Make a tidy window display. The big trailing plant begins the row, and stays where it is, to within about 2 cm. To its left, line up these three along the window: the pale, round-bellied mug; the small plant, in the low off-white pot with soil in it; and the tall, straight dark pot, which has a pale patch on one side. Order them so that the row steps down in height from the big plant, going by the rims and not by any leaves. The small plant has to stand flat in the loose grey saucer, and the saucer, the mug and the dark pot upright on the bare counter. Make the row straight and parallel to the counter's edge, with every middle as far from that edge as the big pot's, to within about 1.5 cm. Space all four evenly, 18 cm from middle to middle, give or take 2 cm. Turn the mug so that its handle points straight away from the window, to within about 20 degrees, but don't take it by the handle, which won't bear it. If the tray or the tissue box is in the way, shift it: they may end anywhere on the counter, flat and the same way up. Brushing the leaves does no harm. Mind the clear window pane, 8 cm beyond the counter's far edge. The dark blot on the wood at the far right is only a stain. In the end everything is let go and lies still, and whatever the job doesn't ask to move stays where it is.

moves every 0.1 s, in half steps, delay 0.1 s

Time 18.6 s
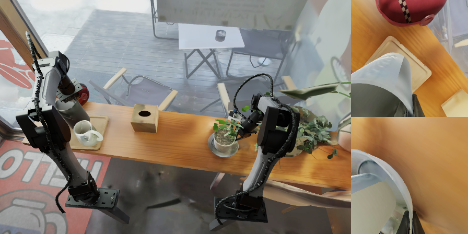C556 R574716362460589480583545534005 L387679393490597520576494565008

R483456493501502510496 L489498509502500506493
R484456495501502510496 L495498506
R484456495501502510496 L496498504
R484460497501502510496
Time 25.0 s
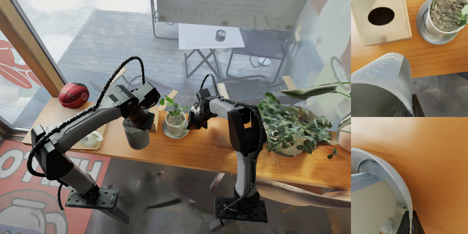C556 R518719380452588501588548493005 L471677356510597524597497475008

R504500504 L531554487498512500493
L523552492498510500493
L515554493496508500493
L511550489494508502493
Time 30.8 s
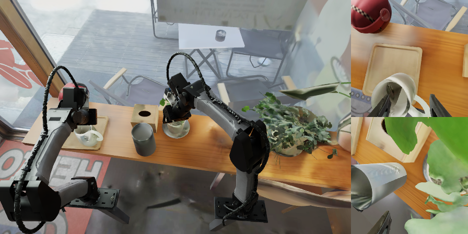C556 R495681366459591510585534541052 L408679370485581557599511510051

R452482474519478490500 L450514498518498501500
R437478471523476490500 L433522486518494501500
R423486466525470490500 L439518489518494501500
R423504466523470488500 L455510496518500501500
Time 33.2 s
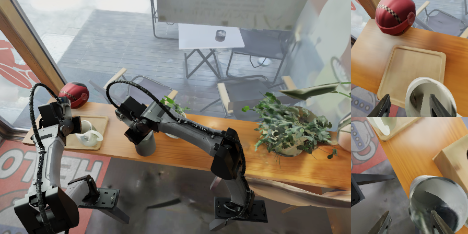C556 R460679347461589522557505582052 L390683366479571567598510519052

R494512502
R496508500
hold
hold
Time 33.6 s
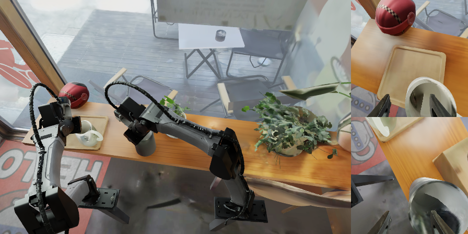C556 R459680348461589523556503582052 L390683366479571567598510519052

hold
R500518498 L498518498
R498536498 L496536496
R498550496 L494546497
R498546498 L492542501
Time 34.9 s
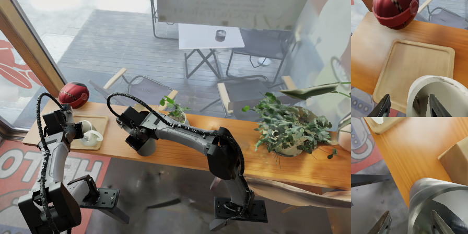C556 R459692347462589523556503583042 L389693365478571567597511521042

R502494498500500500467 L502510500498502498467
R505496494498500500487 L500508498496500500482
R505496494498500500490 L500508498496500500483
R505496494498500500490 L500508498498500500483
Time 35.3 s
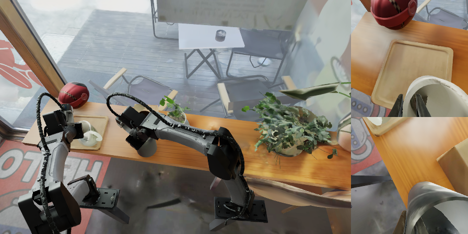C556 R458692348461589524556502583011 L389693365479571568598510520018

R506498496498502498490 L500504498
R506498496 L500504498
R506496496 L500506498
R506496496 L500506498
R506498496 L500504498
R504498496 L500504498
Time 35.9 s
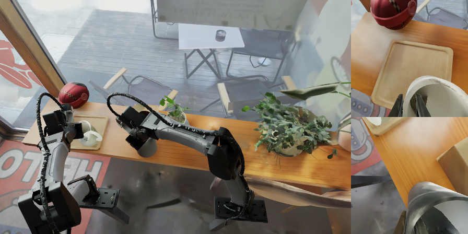C556 R458692348461589524557502582011 L389693365479571568598510519018

R504498496 L500504498
R504496496 L500504498
R504496498 L500504498
R502480498 L500488498
R500464498 L500470498
R500450500 L500456498
R493440507504498506490 L500446498
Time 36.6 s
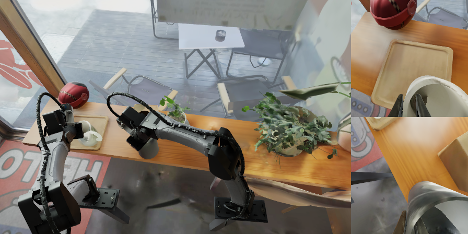C556 R461692345465591521557503582011 L389693365480572567598510519018

R480442520509500511490 L498448500
R468446529513500517490 L497448506506498501490
R463452533516500519490 L495446514512498503490
R461458535516500521490 L493446517514498503490
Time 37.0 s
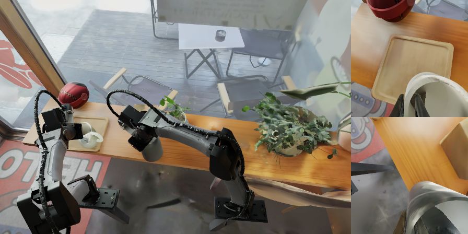C556 R464689343470594517557504582011 L390693363481576562598510518016

R461460535516500521490 L494446519514498505490
R459460536516500521490 L494446519514498505490
R461462535516500521490 L492450521516498505490
R464470531514500519490 L494452525518500504487
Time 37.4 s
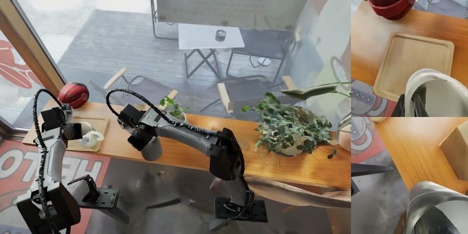C556 R463688343469593517557504582011 L390692362480577560598510518014

R472484524511500513490 L496462520516500503488
R481490516509500507490 L497472516514500503488
R487494513506500505490 L499480514512500501488
R493496509 L499486512508500501490
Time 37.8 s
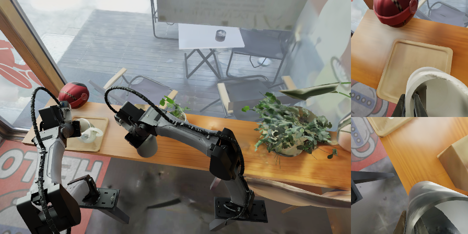C556 R459685345463590521556504583011 L389688363479575563597511519013

R495498506 L501492510
L500496506
hold
hold
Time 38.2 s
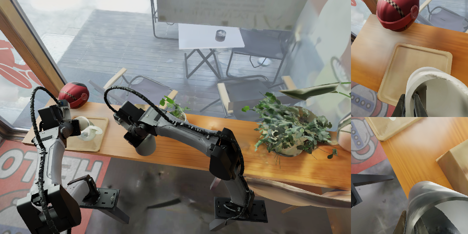C556 R458684346461589522556504583011 L388686364478572566597511520012

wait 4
R530492498500508498490 L526488502500508498490
R558482495500514498490 L553474506498514498490
R558482495500514498490 L548476504498514498490
R578462496500518502490 L554476496496512498490
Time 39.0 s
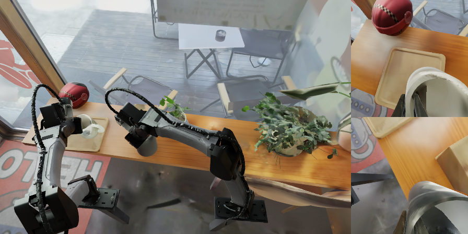C556 R459686346462590523556503583011 L391684366481571568598511517012

R586442501502522506490 L555480487492510501490
R600438500502526506490 L569478486490514501490
R580448499502522506490 L553484486490510501490
R582460501502522502490 L547484484492506501490
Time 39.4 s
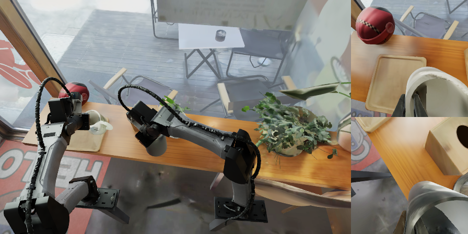C556 R471681347464590526564503577011 L405677369491570571600509503012

R590476499498524500490 L549486482490506503490
R604482499498526498490 L561482483490510503490
R586480499498522498490 L547488484490508503490
R587478503500522500490 L543492486490506503490
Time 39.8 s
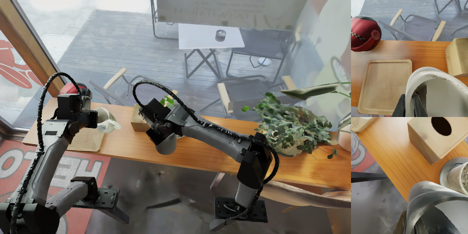C556 R481679347466589529570503571011 L414673369497570571599509495012

R589480505500522502490 L547498486488506505490
R603490506498524500490 L557494485487508507490
R585490503498520500490 L543496486491506507490
R581494505498520500490 L541496487491504507490
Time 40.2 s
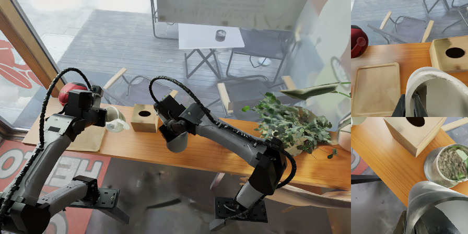C556 R495676351470589534578503562011 L428668369507571570598508483012

R583500505498520500490 L541498487491504509490
R595504508496524500490 L553496488491508509490
R577502506498518500490 L541500489493506507490
R571500506498516502490 L539500489495504508490
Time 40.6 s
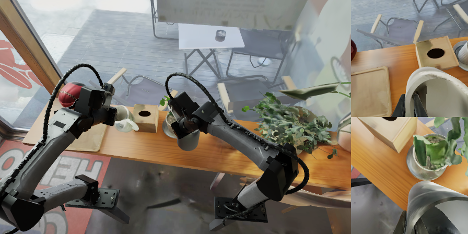C556 R506677353474589537584502554011 L437665368512572568597507475012

R575506506498516500490 L543500490493504511490
R587512511498518500490 L553496492493508513490
R571508508498514500490 L540498493495506508490
R567506509500514502490 L536502493497504510490
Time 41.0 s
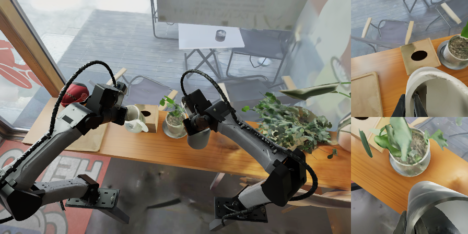C556 R519678358479590539590502543011 L451663367520573565593506465012

R565508511500512502490 L542504493497506510490
R579512513500516504490 L556502495497510512490
R565508507500512502490 L542504495497508510490
R561508507500512502490 L540504497497506510490
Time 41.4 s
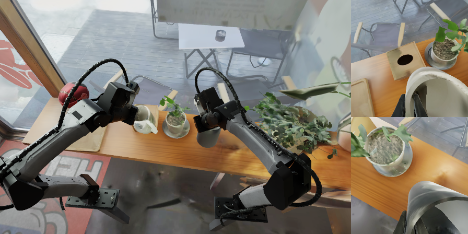C556 R531680362483590541594502534011 L462661366525574563590506457012

R561508509500512504490 L544504496497508510490
R571510514500514504490 L560502499499510512490
R561508509500512502490 L544506496499508510490
R559508507500512502490 L544510496499508510490
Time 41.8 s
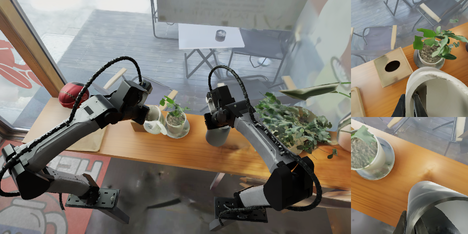C556 R542681366487590542597502524011 L474660366530575559586506449012

R559508509500512504490 L546510500499510510490
R571510512500514504490 L562508503499512510490
R559510509500512502490 L548510500501510510490
R557512507500510502490 L550514498501512510490
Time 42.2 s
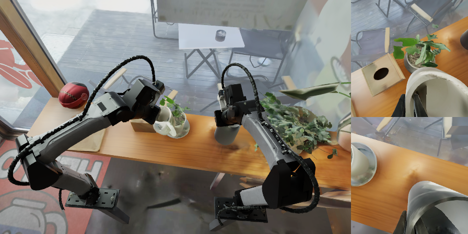C556 R553682369491589544599502515011 L484660366534575556582506443012

R557514509498510504490 L554514500501514510490
R569518514498514504490 L571512504501518510490
R557518511498512502490 L554512502501516508490
R553518514498510502490 L552518502501516508490
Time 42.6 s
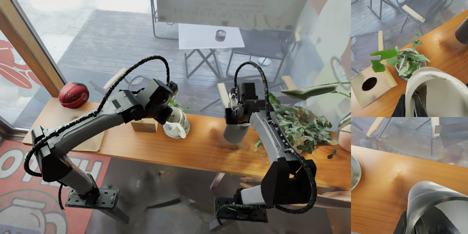C556 R565683372496589545600502505011 L495661366537576553577507436012

R555516513498510504490 L556520503501518510490
R570514518498514504490 L573520508503520510490
R555508515500512504490 L556520503503516508490
R533508513502506504490 L553526506501518508490
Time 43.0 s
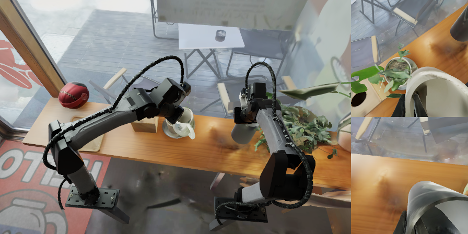C556 R576686374500590543600502496011 L507663367541576549571507430012

R515508515504502504490 L555528508501520510490
R515514517506502503490 L570528516503522508490
R511516511504502504490 L551528508503518510490
R506522503 L549536508501520510490
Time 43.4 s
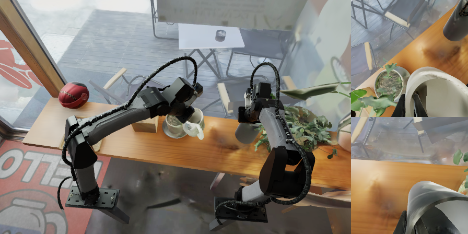C556 R579687376501590544600502494011 L516665369545576546566507425012

R498528498 L553538512501522510490
R494534495497498506490 L564540521501524508490
R494530495497498506490 L545538514501518508490
R494522497 L540546519501520510490
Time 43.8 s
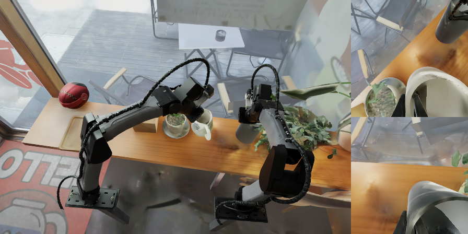C556 R581690377502589545600502492011 L528670372549577541557507418012

R494514497 L538550525501522510490
R496512496 L551552536501524508490
R496512494 L532548525501518508490
R495512492 L521556532499518510490
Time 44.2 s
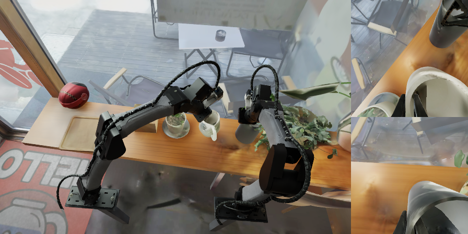C556 R581691377502589545600502493011 L537675375553577537549508413012

R495510492 L513556537499520510490
R496506494 L520552543499520508490
R496502498 L511552535499518510490
L500556520497516512490
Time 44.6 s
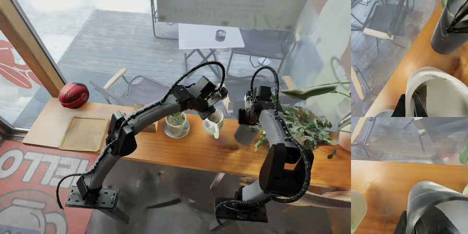C556 R580692376500589545600504493011 L544682383556576533541509409012

L495554506495514512490
L492550501495512512490
L492544501495508510490
L490538503495506510490
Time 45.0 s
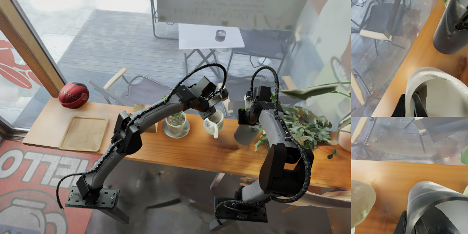C556 R580692376499589545600504493011 L545687386556577530537510407012

L486536501497504508490
L484536501497504508490
L482538499497504508490
L482534497497502508490
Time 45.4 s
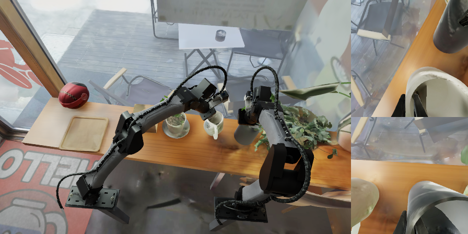C556 R580692376499589545600504493011 L546691386556578529535509407012

L484526499497502506490
L486516499
L486512499
L484512499
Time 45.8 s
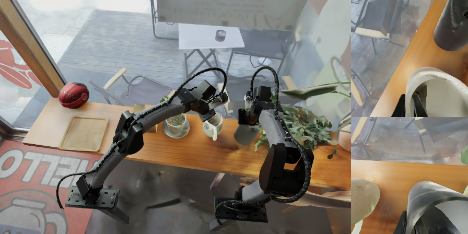C556 R580692376499589545600504493011 L546693386556578528534509407012

L484512499499502506490
L484514497499502506490
L484512497499502506490
L486506497
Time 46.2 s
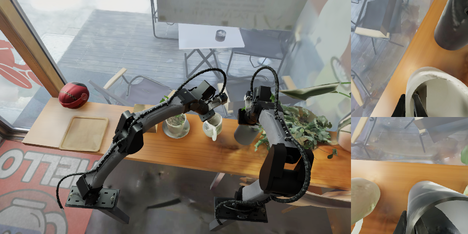C556 R580692376499589545600504493011 L546695386555579528534509406012

L490502495
L490502495
L490502497
L490502497
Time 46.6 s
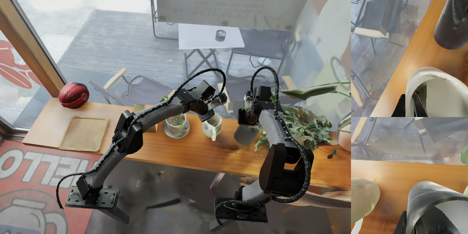C556 R580692376499589545600504493011 L545695386556578527533509406012

L490502497
L490502497
L492502497
L494502499
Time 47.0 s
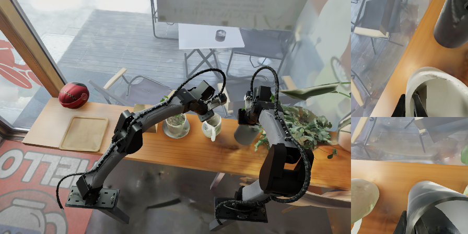C556 R580692376499589545600504493011 L545695386555579527533509406012

hold
hold
hold
hold
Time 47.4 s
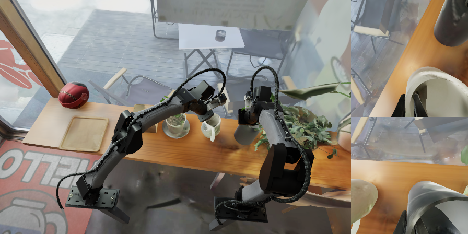C556 R580692376499589545600504493011 L544695386554580527533509406012

hold
R500500500500500500538 L500500500500498500536
R500498502500500500538 L500500500500498500536
R500500498500500500527 L500502500500500500526
R497506490 L500512500
R495508488494498502500 L502520500
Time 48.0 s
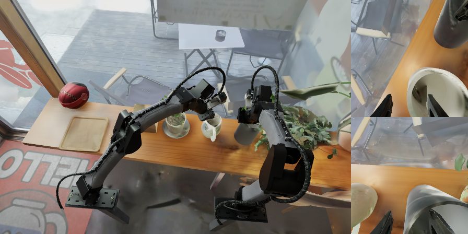C556 R581691378501588548600503493047 L544692386555579528533510406047

R495510486492498503500 L500520500
R497480488492498503500 L500520500
R499450488494500502500 L500520500
R499452492 L500520500
R498446480 L500504500
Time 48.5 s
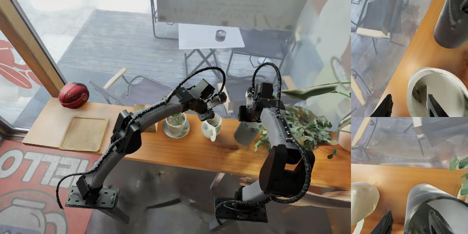C556 R581686378501588548600503493047 L544692386555579528533510406047

R497448462490500503500 L500488500
R499434458490500503500 L500476500
R497414438492500503500 L487452491500500496500
R495408414492500503500 L470442480502500496500
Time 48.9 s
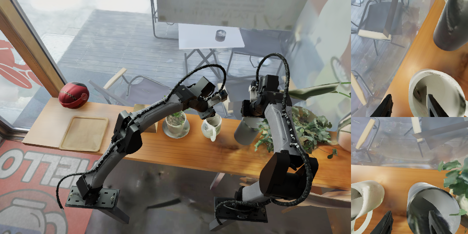C556 R581674376501587549600503493047 L545688386556578529533511406047

R491410390490500503500 L446430452
R490416378488500503500 L440390435505500490500
R489448395486500505500 L444374430509500485500
R491476416484498505500 L456382433511500483500
